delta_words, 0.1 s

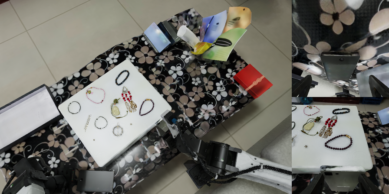R 74 697 147, -56 51 66, 76 -1 65, 56. L -256 780 -63, 29 96 1, 0 -1 100, 94. Camera 837, 1 94 34, 100 -1 0

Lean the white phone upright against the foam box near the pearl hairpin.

R left 1 up 4 away 3 tipaway 1 cw 1 close 41 L right 5 up 1 near 5 tipnear 1 tipright 1
